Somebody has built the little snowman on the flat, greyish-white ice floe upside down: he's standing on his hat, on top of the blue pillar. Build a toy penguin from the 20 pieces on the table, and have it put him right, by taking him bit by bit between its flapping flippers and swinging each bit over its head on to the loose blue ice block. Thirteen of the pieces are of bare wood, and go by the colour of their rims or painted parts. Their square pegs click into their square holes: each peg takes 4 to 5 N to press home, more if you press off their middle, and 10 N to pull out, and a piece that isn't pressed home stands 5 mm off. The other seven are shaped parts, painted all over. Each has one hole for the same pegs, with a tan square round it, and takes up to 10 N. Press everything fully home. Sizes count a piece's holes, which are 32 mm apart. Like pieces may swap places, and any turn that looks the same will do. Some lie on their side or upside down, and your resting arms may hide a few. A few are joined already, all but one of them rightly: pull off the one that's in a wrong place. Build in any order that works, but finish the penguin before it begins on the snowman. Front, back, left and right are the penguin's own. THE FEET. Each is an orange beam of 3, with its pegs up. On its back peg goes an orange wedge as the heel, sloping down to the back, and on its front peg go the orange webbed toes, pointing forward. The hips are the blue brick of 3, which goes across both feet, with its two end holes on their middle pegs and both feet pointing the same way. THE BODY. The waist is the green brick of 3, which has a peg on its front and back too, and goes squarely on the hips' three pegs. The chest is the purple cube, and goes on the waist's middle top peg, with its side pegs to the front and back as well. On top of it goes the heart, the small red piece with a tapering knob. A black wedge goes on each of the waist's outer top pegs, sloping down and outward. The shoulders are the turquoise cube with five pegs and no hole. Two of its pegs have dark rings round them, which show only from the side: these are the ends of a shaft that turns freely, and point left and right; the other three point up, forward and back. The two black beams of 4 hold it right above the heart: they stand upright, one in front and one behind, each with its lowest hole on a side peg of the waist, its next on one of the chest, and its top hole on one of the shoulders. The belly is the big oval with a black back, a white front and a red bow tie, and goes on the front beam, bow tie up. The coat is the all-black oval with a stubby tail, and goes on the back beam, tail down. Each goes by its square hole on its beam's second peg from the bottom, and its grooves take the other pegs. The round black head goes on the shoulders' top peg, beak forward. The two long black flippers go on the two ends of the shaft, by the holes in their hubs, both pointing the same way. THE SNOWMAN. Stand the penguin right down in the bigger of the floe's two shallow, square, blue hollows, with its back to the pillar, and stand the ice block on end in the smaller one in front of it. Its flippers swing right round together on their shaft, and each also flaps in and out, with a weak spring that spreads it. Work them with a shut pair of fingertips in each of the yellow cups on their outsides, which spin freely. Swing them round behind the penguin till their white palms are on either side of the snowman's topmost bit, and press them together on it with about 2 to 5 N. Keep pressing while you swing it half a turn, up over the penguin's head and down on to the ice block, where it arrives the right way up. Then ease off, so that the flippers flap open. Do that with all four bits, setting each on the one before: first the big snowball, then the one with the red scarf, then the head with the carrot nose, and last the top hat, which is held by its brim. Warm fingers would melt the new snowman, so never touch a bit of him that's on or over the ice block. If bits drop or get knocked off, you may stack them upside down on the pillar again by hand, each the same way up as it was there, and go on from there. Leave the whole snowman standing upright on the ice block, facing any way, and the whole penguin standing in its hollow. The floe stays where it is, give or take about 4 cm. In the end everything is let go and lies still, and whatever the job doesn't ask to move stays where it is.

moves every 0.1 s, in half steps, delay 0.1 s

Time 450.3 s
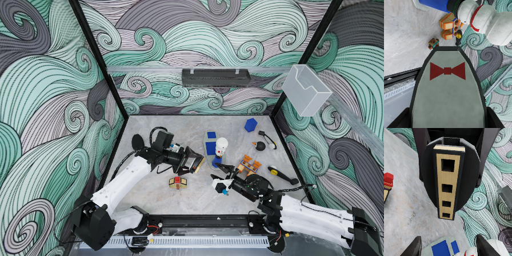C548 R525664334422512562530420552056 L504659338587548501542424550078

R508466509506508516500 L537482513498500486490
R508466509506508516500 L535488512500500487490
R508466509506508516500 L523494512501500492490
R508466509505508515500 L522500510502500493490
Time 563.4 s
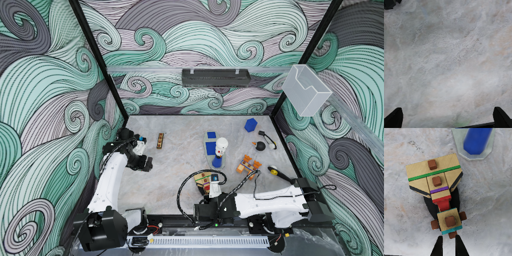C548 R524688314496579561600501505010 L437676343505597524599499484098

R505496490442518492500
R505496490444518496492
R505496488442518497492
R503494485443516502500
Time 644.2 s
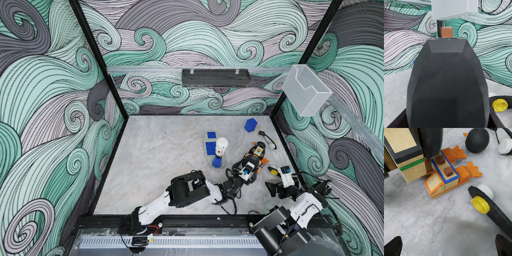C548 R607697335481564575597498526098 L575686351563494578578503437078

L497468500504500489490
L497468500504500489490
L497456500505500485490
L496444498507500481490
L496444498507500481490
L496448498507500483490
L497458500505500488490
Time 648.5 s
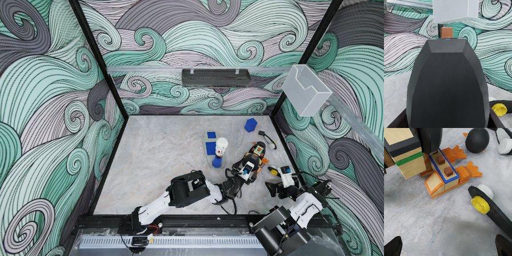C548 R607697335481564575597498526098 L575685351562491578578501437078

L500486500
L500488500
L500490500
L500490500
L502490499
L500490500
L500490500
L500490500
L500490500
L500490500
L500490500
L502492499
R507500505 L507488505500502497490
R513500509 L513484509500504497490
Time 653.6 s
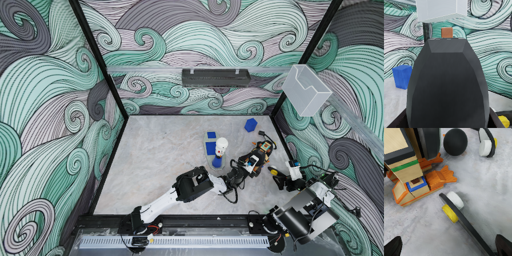C548 R620697343481564574597500525098 L587688360572489568569499427078

L499510498
L500512500
L500508500
hold
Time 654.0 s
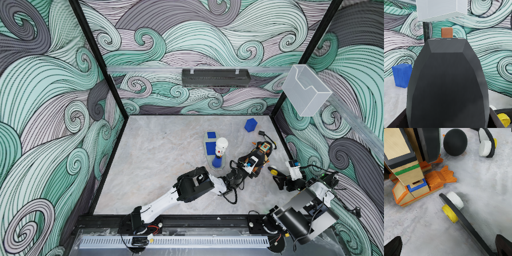C548 R620697343481564574597499525098 L587690360572488568569499427078

L499496498
L499494498
L499496498
hold
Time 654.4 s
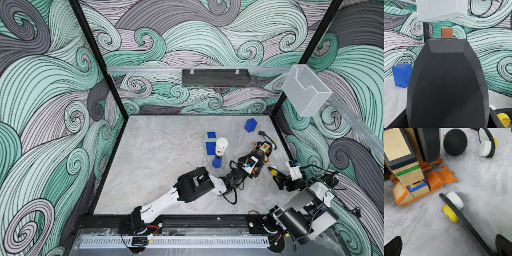C548 R620697343481564574597499525098 L587690360572488568569499427078

hold
hold
hold
hold
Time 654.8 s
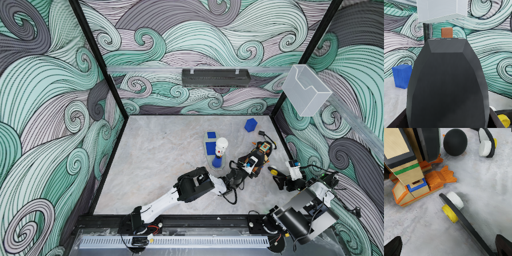C548 R620697343481564574597499525098 L587689360572487568569499427078

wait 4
L502504499
L502510499500500503490
L502514496
L502514496
L502514496
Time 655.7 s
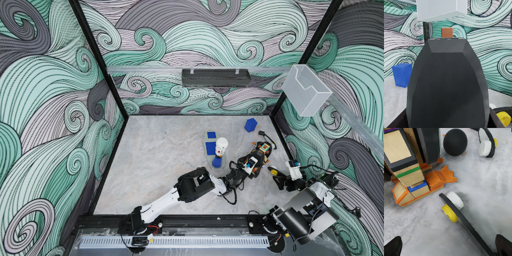C548 R620697343481564574597499525098 L587691360572487568569500427078

L503516497
L503516497
L503514497
L502512496
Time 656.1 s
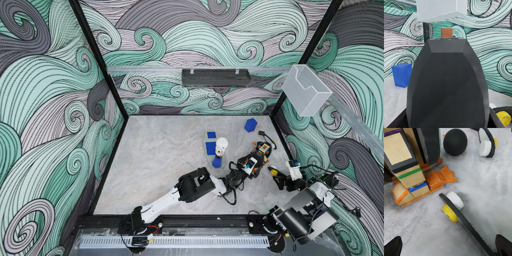C548 R620697343481564574597499525098 L587692360572486568568499427078

L502506496
L502506496
L500506497
L502506499
L502506496
L500506497
L502506496
L502506496
L500506497
L502506499
R497492503498498501500 L500506497
R494482505496496501500 L502506496
R487458509489494499491 L502506496
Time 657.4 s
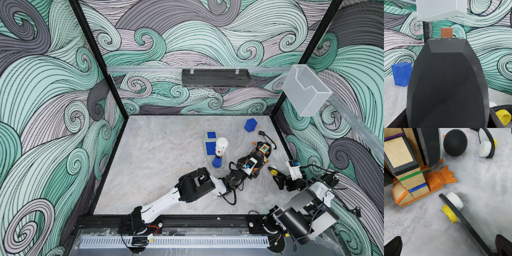C548 R620696343481564574597499525098 L587692360572487568568499427078

R478442511483492499491 L502506496
R468422515476490500485 L502506499
R462414514467490502489 L500506497
R455422515460488500479 L502506499
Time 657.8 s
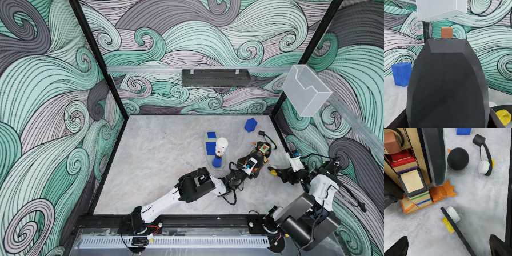C548 R618683348480568570594494533082 L587692360572487568568499427078

R451438513453488498485 L502506499
R448458510447488493477 L502506499
R451466511445490489484 L502504499
R455468512449490481476 L502504499
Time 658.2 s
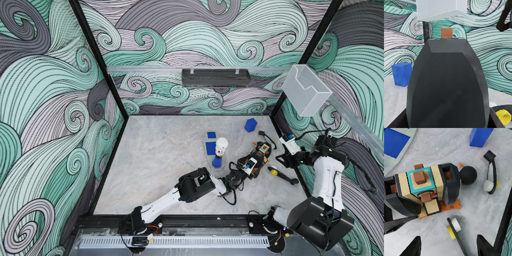C548 R610667356477579556588493547054 L587692360572487568568499427078

R461468513452492475484 L500506500
R464476513457490469478 L500506500
R468484515460490466486 L500504500
R475510511466492464493 L500504500
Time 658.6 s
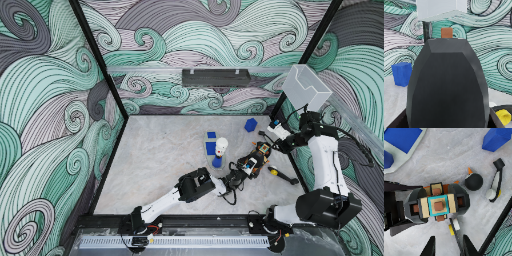C548 R600657363483590540581489558024 L587692360572487568568499427078

R484530509471494467500 L500504500
R494538502478498471500 L500506500
R504538505483500478500 L500506500
R508534506490502482500 L498504501
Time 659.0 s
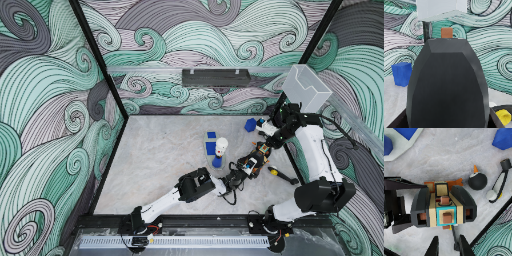C548 R594658366494595529574485566021 L587692360572487568568499427078

R508534506492502488500 L498506501
R507536508494502490500 L500506500
R505534506493502492500 L500506500
R505534506493502495500 L500506500
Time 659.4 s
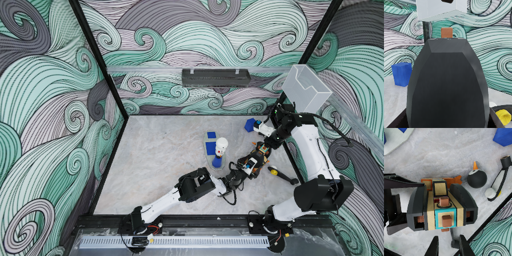C548 R594661366499596528572482566021 L587692360572487568568499427078

R507536505495502497500 L498504501
R505540503495502497500 L498506501
R507536502495502497500 L498504501
R505526503 L498506501
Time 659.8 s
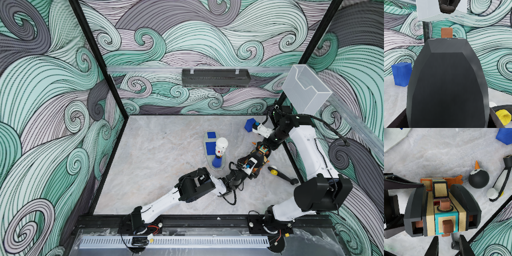C548 R594664367500596526572482567020 L587692360572487568568499427078

R505518503 L498506501
R504516502 L498506501
R504518499 L500506500
R504518499 L500506500
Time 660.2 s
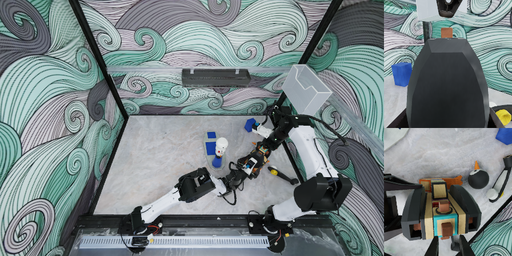C548 R594664367500596527572481566020 L587692360572487568568499427078

R504518499 L500504500
R504516499 L498504501
R504518499 L498504501
R506516498 L498504501
R506518498 L500504500
R504516499 L500506500
R504516499 L500506500
R504516499 L498504501
R504524499 L500504500
R504534499495502497500 L500504500
R503536497 L500504500
R503532500 L498506501
R503528497496502498500 L498506501
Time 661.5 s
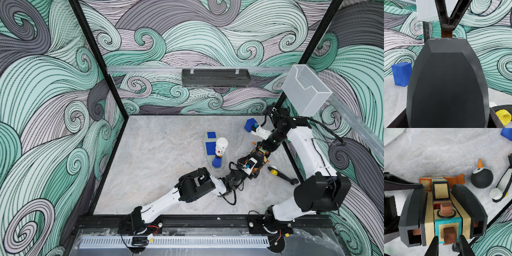C548 R594668367501597525572482567020 L587692360572487568568499427078

R503530495493500498500 L500504500
R504534489489500499500 L500506500
R503542485483500499500 L500508500
R503552479479500500500 L498510501
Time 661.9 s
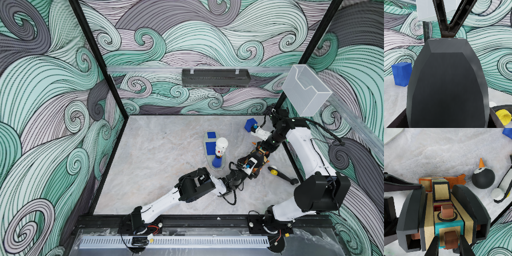C548 R595669367501597525572482567020 L587692360572487568569499427078

R502560475473500499500 L500512500
R502570469470500499500 L500510500
R501578465465500499500 L500510500
R501582462462500499500 L500508500
R503586461460500500500 L500506500
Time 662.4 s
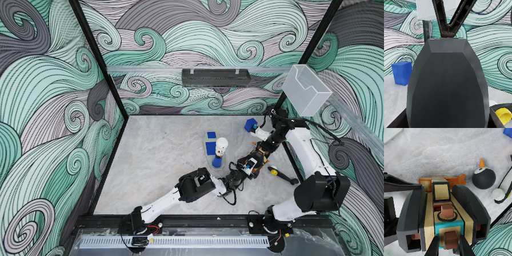C548 R594670367501597525572482567020 L587693360572487568569500427078

R503580461460500500500
R503578461462500499500
R503574461463500500500
R503574461463500500500
R503566463467500499500
R504558468470500499500
R502546475477500498500
R503538482483500499500
R504524489489500499500
R505512496494500500500
R503512495
R503504497496500498500
R503496497499500498500
R503488500
R504484502502500499500
R504482502
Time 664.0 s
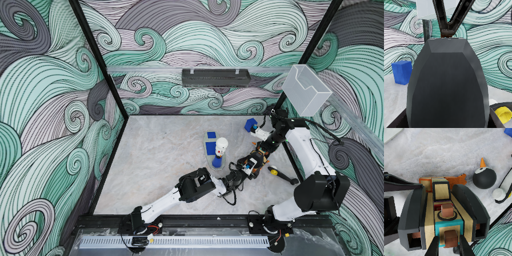C548 R594669367501597525572482567020 L587694360572487568569500427078

R503486497
R505484496
R505484496
R505492496
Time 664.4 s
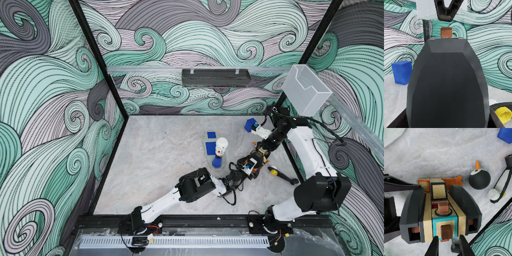C548 R594666368501596527572481566020 L587694360572487568569500427078

R503502495
R503506495494500500500
R503506497
R503506497
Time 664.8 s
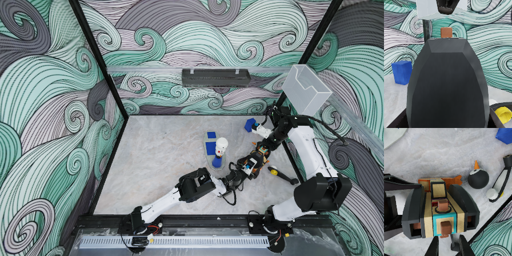C548 R594665367501596527572481566020 L587694360572487568569500427078

R504506499
R504506499
R503506497
R504506499
R504506499
R504506499
R503506497
R504506499
R504504499
R504504499
R503504500
R503504500
R503496500 L500496500
R503488500 L500490500
R503474500 L499486498498498501490
R503464497 L495484497
